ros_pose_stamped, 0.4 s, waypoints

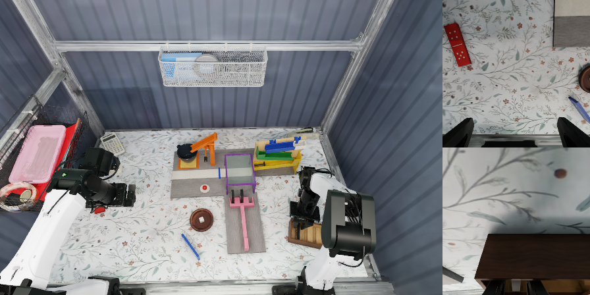R 225 -333 38, -25 6 -97, -24 -97 0, 20. L 253 284 218, 29 1 -96, 0 -100 -1, 88. Camera -113 -45 925, 63 0 -78, -2 -100 -1
right_pose: {position: {x: 0.2253, y: -0.3325, z: 0.0379}, orientation: {x: -0.984, y: 0.121, z: 0.129, w: 0.015}}
right_gripper: {position: 0.0199}
left_pose: {position: {x: 0.2535, y: 0.2844, z: 0.2180}, orientation: {x: -0.989, y: 0.000, z: -0.149, w: 0.005}}
left_gripper: {position: 0.0882}

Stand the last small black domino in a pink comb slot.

right_pose: {position: {x: 0.2211, y: -0.3317, z: 0.0301}, orientation: {x: -0.984, y: 0.121, z: 0.128, w: 0.015}}
left_pose: {position: {x: 0.2537, y: 0.2843, z: 0.2182}, orientation: {x: -0.989, y: 0.000, z: -0.149, w: 0.004}}
left_gripper: {position: 0.0884}
